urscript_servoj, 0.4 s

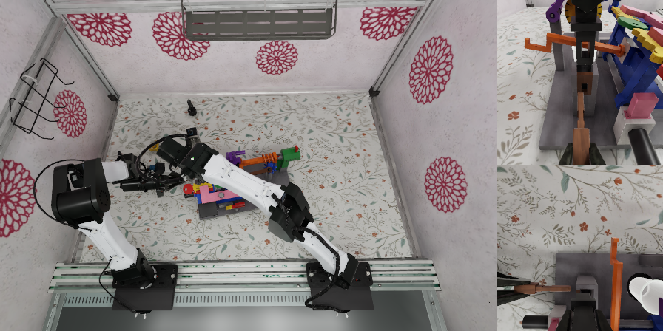R joints 59 137 136 -68 20 44, 329 130 153, 48 10 -87, 20 -98 -1, 14. L joints 13 117 54 -36 74 98, 316 211 62, 18 -95 -27, -98 -19 1, 11. Camera -42 -35 905, 44 1 -90, -1 -100 -2
servoj([1.0238, 2.3951, 2.3716, -1.1827, 0.3531, 0.7656]) # right
rq_move(217) # right
servoj([0.2354, 2.0399, 0.9479, -0.6347, 1.2927, 1.7187]) # left
rq_move(224) # left

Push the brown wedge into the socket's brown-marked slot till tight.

servoj([1.0240, 2.3545, 2.2984, -1.1494, 0.3691, 0.7799]) # right
rq_move(255) # right
rq_move(255) # left
